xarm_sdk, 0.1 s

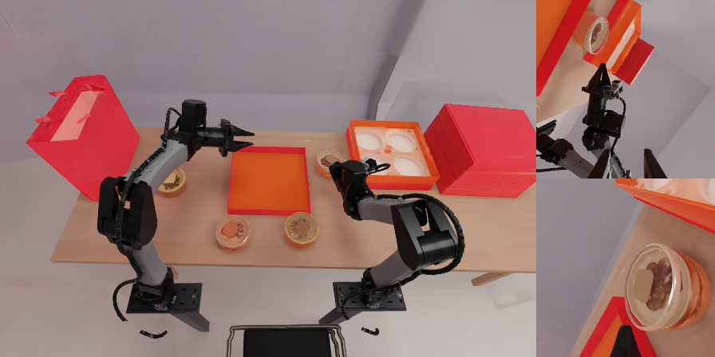R 419 -248 117, 92 1 -39, -34 -44 -83, 0. L 405 58 264, 21 -93 -29, 55 -13 83, 27. Camera -177 27 909, 56 -3 -83, -1 -100 3
right.set_servo_cartesian([418.5, -248.2, 116.9, -115.0, -23.8, -78.7])
right.set_gripper_position(0)
left.set_servo_cartesian([405.0, 57.9, 263.7, 109.1, 29.0, 22.2])
left.set_gripper_position(246)

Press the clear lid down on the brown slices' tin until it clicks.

right.set_servo_cartesian([422.5, -248.1, 112.8, -127.6, -30.5, -61.8])
left.set_servo_cartesian([405.3, 58.1, 263.5, 109.0, 29.0, 22.2])
left.set_gripper_position(256)
